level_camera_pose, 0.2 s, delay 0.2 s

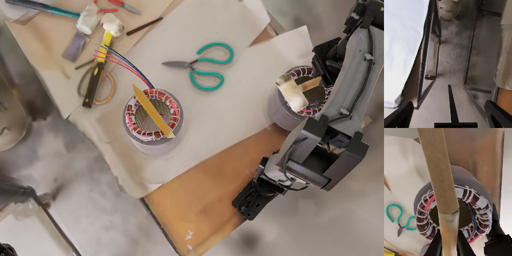R 297 745 331, -3 100 4, 39 5 -92, 18. L -351 647 -68, -30 90 32, 68 -3 73, 92. Camera 940, 0 96 28, 100 0 0
R574686333497600504539505408018 L412662233470590532568497573092

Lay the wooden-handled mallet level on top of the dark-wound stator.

R575690333496600502539503408041
